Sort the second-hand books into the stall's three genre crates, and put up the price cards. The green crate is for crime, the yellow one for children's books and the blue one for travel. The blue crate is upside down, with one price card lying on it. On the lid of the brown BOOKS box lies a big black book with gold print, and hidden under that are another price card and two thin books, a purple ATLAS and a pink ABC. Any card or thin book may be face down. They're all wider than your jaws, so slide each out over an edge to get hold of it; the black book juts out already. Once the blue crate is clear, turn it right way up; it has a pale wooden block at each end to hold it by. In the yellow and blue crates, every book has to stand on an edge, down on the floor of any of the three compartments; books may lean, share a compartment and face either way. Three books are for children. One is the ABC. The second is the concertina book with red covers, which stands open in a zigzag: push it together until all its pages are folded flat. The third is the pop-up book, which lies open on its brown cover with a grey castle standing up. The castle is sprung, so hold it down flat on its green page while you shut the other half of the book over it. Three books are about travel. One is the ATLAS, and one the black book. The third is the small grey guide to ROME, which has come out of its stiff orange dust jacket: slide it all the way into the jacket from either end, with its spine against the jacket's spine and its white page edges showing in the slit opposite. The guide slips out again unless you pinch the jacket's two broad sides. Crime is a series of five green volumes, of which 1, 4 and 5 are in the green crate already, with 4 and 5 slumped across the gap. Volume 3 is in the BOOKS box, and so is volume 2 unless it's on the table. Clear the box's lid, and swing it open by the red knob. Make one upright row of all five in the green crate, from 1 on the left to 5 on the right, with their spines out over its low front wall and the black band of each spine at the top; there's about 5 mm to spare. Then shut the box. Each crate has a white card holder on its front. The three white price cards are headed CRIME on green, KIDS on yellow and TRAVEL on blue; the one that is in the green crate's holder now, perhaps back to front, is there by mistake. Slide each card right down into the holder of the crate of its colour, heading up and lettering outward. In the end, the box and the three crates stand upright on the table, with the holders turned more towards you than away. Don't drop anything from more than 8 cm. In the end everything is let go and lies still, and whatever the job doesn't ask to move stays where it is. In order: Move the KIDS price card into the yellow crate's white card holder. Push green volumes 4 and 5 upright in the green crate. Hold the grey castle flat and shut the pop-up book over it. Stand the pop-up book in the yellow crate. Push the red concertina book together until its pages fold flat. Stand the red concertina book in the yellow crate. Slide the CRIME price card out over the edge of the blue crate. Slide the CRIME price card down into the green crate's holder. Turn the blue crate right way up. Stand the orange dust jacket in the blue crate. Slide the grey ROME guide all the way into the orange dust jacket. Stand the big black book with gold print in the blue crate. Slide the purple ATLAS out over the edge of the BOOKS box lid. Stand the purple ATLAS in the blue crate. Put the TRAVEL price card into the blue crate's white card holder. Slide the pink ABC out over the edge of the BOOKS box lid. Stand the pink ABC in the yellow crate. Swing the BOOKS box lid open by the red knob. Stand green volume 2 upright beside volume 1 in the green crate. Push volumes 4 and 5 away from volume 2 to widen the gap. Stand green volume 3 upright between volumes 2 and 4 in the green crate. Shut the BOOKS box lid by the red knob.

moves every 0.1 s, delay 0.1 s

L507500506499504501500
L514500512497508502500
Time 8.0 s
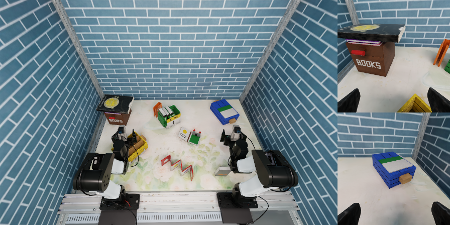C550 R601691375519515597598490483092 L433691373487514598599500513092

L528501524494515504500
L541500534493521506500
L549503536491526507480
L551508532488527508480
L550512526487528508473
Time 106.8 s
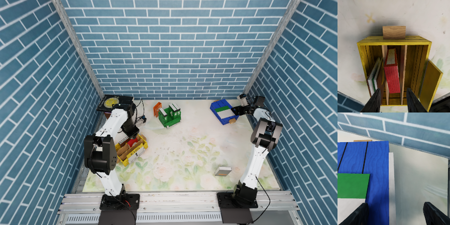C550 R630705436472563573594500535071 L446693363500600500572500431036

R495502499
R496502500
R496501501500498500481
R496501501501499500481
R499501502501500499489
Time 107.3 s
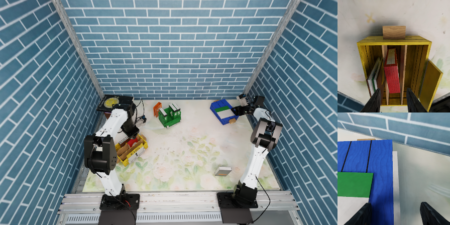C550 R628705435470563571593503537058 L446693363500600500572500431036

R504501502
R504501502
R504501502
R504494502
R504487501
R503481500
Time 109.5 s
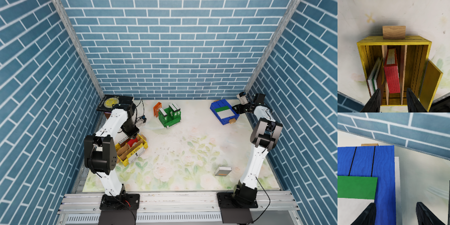C550 R628701435470564571593502537052 L446693362500600500572500431036

hold
R500502501
R500503500
R501503500
R501503500
R500503500
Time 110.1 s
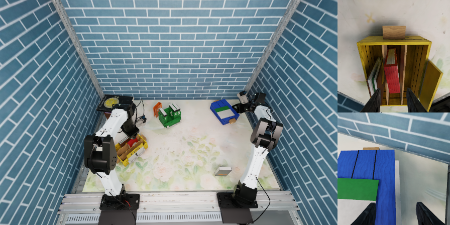C550 R628699436470563572593501538052 L446693362500600500572500431036

R500503500
R500503500
R500503500
R500503500
R498500504501500496500
R495497509504500491500
R493494514506501486500
R490492517507501482500
R487489517508501480500
R488484518509502478500
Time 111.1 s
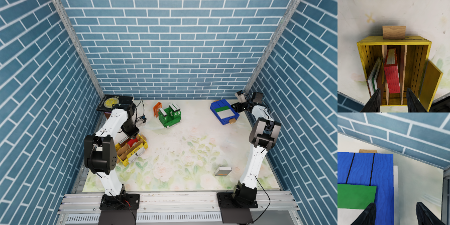C550 R626699439476562574592490538052 L446693362500600500572500431036

R492482516510503477500
R495481516511504477500
R495482515511505477500
R494483514510506477500
R491482514511507476500
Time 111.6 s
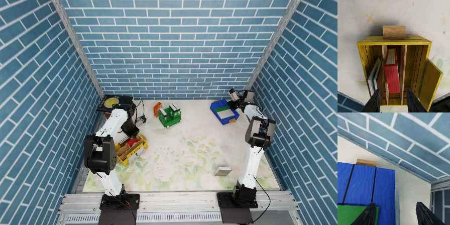C550 R619695445490558581586465536052 L446693362500600500572500431036

R488480513512508474500
R487479511512509473493
R488479509512510473493
R491479506512511475494
R493480503511512476500
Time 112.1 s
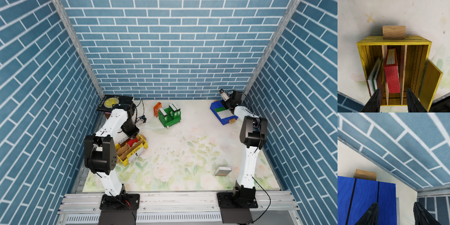C550 R610694449508550586574439528046 L446693362500600500572500431036

R494480500511513478500
R494480498511513478500
R492480494511513479495
R491480491511514479495
R490479488511515480495
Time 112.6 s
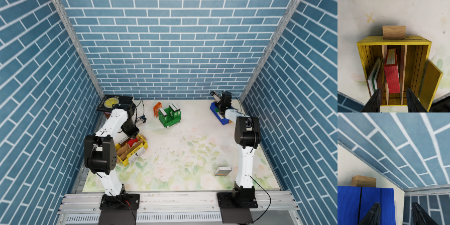C550 R603693449526538589557420517041 L446693362500600500572500431036

R490478486511515481500
R490479482511516482500
R490482479511516483500
R490484475511517484494
R488486472510518485494
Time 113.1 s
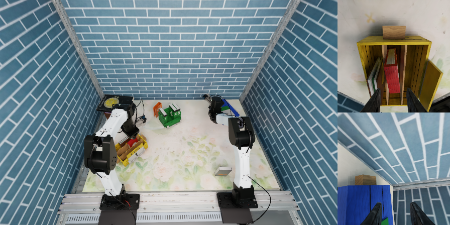C550 R595692445542523588539408505036 L446693362500600500572500431036

R488490468509518486495
R488495465508519488500
R490504461506519489500
R492510458504520489500
R496520455501520490500
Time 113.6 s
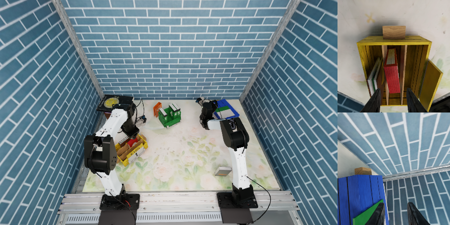C550 R586689434557507582523403492030 L446693362500600500572500431036

R498528453499520490500
R503528464498517493500
R507530466496516494500
R509530465495516494500
R510531464494515494500
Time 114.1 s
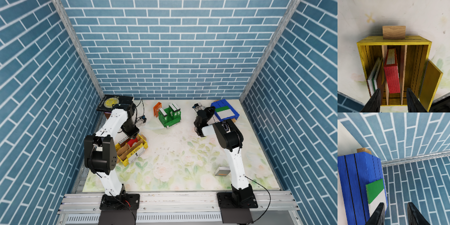C550 R583693423569500573512401488030 L446693362500600500572500431036

R508535465493514494500
R507530473494511495500
R508527476494510496500
R509524478494510497500
R509524478494509497500
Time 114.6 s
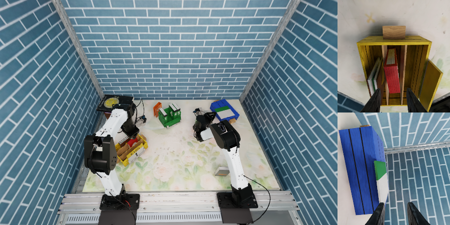C550 R585698415576499565506401492030 L446693362500600500572500431036

R507524481494508497500
R507524483494507497500
R507524484494506497500
R508523485494506497500
R509524485494506497500
